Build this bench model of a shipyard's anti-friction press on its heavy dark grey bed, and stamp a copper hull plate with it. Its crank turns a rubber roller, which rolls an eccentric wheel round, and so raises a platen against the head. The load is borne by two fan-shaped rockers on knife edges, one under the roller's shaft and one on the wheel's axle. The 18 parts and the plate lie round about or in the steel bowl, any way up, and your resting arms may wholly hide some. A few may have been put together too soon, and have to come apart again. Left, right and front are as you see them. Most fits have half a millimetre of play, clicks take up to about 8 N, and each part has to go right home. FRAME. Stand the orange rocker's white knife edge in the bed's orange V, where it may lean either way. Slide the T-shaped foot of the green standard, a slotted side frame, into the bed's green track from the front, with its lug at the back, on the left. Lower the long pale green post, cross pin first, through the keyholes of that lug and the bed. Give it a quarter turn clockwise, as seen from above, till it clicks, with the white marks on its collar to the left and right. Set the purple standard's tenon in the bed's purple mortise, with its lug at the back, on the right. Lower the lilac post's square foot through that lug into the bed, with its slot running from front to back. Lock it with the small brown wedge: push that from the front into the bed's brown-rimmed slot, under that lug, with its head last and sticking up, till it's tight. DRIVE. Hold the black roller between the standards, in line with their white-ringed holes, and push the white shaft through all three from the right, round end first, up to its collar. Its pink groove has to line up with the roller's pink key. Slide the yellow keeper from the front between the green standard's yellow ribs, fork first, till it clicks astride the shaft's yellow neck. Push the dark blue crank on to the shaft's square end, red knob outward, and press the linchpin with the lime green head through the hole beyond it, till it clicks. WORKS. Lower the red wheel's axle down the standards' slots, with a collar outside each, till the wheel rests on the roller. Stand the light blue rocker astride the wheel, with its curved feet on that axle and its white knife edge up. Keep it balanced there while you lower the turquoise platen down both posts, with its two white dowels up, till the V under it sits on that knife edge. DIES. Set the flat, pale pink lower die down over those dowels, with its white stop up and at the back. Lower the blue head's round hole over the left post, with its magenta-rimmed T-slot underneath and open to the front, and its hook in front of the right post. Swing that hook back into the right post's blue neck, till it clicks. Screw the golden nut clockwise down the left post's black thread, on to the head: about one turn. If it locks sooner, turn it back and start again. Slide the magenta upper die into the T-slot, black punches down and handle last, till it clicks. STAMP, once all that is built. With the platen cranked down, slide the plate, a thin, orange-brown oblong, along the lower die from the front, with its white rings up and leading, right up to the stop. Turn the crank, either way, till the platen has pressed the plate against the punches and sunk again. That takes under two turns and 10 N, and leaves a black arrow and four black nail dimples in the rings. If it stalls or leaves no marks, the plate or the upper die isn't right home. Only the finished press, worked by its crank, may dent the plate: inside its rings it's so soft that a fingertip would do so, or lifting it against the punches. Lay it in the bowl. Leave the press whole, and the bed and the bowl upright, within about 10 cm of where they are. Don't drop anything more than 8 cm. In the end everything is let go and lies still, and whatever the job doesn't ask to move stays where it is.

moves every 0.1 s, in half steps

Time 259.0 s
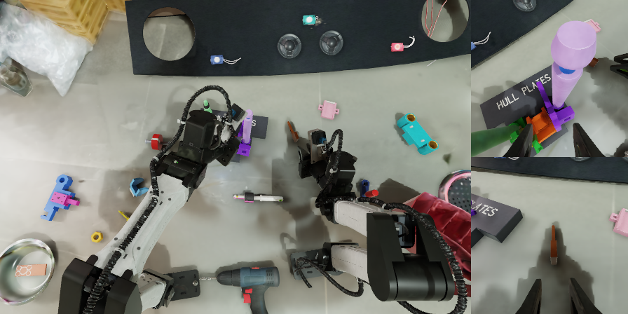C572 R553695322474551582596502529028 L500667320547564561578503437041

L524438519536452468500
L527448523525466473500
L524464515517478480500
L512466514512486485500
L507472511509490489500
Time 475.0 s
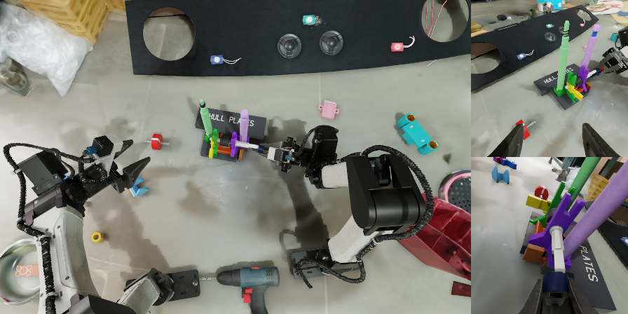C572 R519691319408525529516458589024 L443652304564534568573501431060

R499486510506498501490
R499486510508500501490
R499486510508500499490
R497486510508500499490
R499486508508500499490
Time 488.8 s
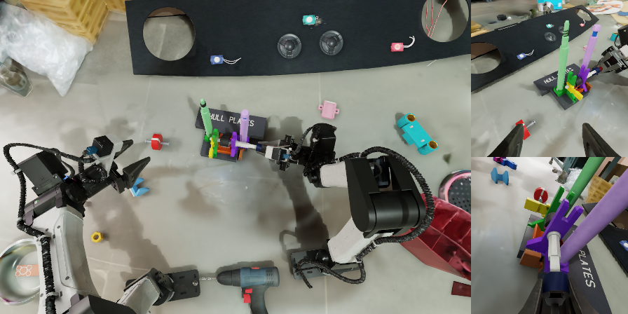C572 R517690319408525528515456589025 L443652304564534568573501431060

R498502502
R498504502
R498502502
R498504502
R498504500
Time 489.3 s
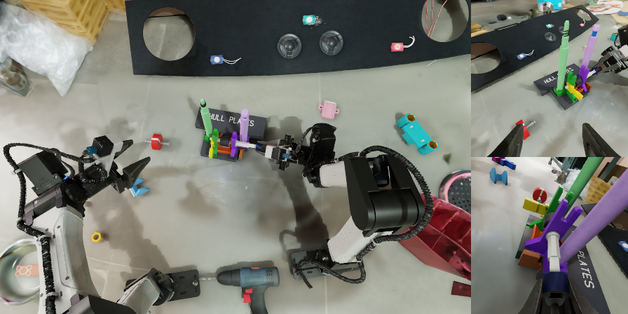C572 R517690320408525529516455588025 L443652304564534568573501431060

hold
hold
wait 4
R498500500500500500490
R496498502504498498490
R488496503
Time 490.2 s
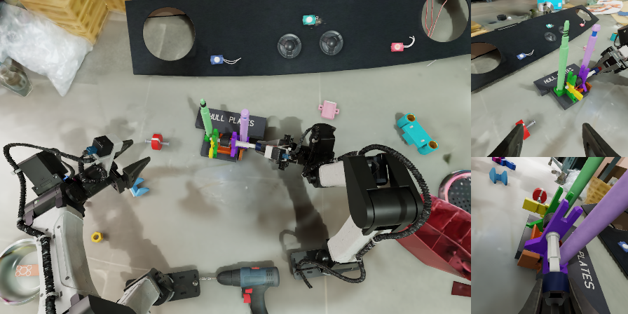C572 R516690320407524529515455588025 L443652304564534568573501431060

R479494506
R475494507
R472494511
R473494507504500500490
R475494503504496500490
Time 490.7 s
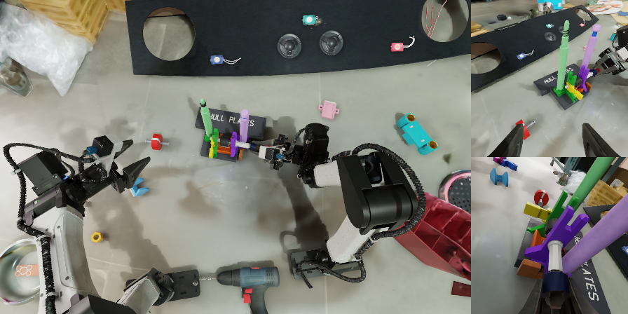C572 R512690320407524528514454588025 L443652304564534568573501431060

R484494502
R488494501
R490494501
R490494501
R490494501
R490494501
R492494501
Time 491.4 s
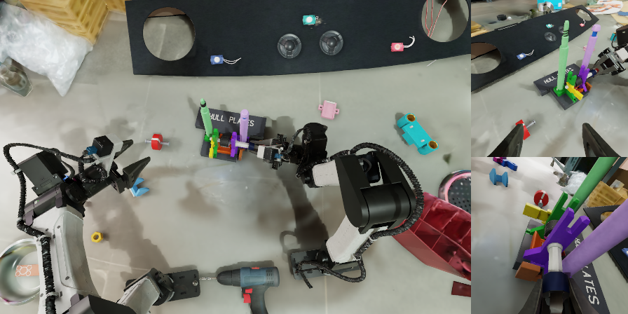C572 R511690320407524528514454588025 L443652304564534568573501431060

R492494499
R492494499
R492494499
R494494499
R494494499
R494494499
R494494499
R494494499
R494494499
R498502498488504503490
R502510496473508503490
R503512492453506506490
R501512488437504508490
R501510488432502510490
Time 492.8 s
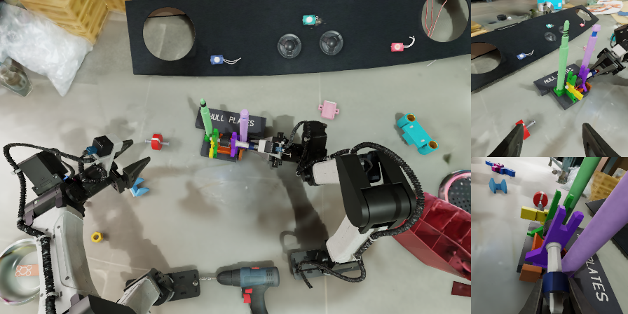C572 R511690321407525525517470594024 L443652304564534568573501431060

R501506490433502508490
R500502496449502506490
R502498500465502504490
R502498500480502500490
R502498500488502499490
